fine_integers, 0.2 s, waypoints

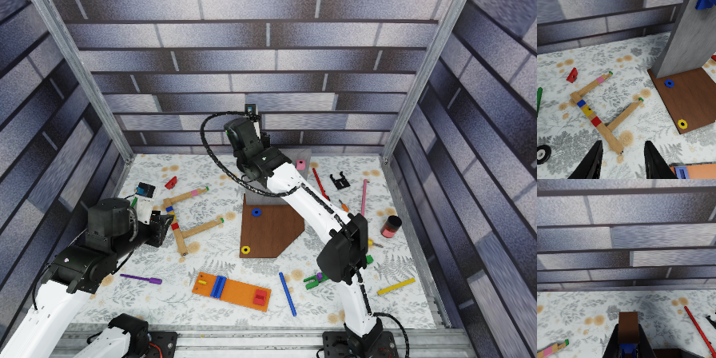R 495 -9 338, 93 -2 -36, -2 -100 0, 14. L 260 225 261, 79 -25 -57, -30 -95 -1, 38. Camera -122 -53 875, 64 0 -77, 0 -100 0
49531,-865,33771,25808,-263,17728,1364,25985,22550,26089,26348,-4115,13837,3836

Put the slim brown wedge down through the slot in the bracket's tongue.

49208,-858,33583,26032,-56,17795,0,25973,22546,26090,26353,-4127,13850,3962
